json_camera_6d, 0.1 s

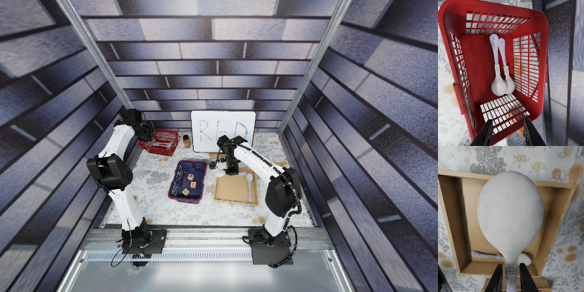R 65 148 718, 0 63 78, 0 -78 63, 20. L -436 -62 842, -1 15 99, 21 -97 15, 35. Camera 799, 0 -63 -77
{"right": {"position": [0.065, 0.148, 0.718], "rotation": [-1.000, 0.001, -0.001, -0.002, -0.778, 0.629], "gripper": 0.020}, "left": {"position": [-0.436, -0.062, 0.842], "rotation": [-0.978, -0.205, 0.025, 0.207, -0.967, 0.149], "gripper": 0.035}}

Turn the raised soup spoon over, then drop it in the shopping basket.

{"right": {"position": [0.057, 0.140, 0.706], "rotation": [-0.994, 0.021, -0.111, -0.080, -0.822, 0.564], "gripper": 0.000}, "left": {"position": [-0.429, -0.069, 0.826], "rotation": [-0.983, -0.166, 0.077, 0.170, -0.985, 0.044], "gripper": 0.036}}
